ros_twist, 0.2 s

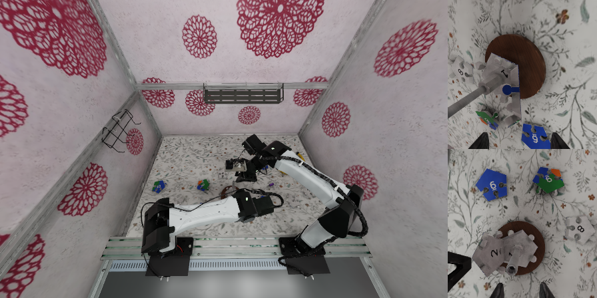R 248 -7 218, -3 53 -85, 100 5 -1, 30. L 152 0 145, 45 5 -89, -89 -7 -45, 51. Camera -56 59 799, 64 0 -77, 0 -100 0

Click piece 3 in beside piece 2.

right_twist: {linear: {x: 0.058, y: -0.072, z: -0.019}, angular: {x: -0.12, y: 0.01, z: -0.20}}
right_gripper: {position: 0.041}
left_twist: {linear: {x: 0.004, y: 0.000, z: -0.009}, angular: {x: 0.00, y: 0.00, z: 0.00}}
left_gripper: {position: 0.052}
